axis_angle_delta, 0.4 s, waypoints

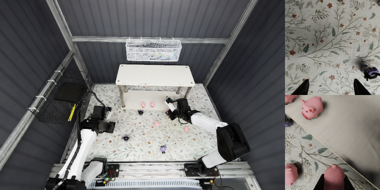R 369 -138 89, 54 41 -74, 60 -80 -1, 26. L 231 278 142, 41 -9 -91, -20 -98 0, 66. Camera -118 70 885, 64 -1 -77, -1 -100 1

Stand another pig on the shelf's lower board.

right position: 4.4 -1.7 2.5; rotation: 0.04 -0.12 -0.99 23.7; gripper: 2.0
left position: 0.0 0.0 0.0; rotation: 0.62 -0.40 0.68 0.5; gripper: 6.6
